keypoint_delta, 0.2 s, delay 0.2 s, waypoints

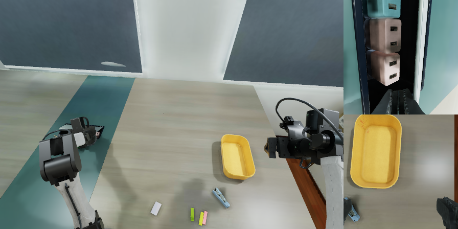R 415 524 331, 5 87 50, 100 -3 -5, 81. L -439 808 594, -13 72 69, 4 -69 73, 0. Camera 838, 2 73 69, 100 -3 0

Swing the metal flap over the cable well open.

R500500500 L524463554470516478469517467
